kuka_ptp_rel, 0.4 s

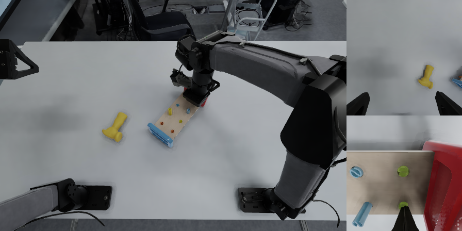R joints 35 121 100 -69 2 -18, 331 -81 70, -1 -3 -100, 80 -60 1, 0. L joints 13 76 99 -84 6 10, 273 357 318, 48 1 -88, 2 -100 1, 92. Camera 60 2 563, 40 1 -92, 1 -100 -1

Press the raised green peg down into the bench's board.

R: PTP_REL {A1 0.03, A2 -0.11, A3 0.42, A4 -0.87, A5 0.02, A6 0.13}
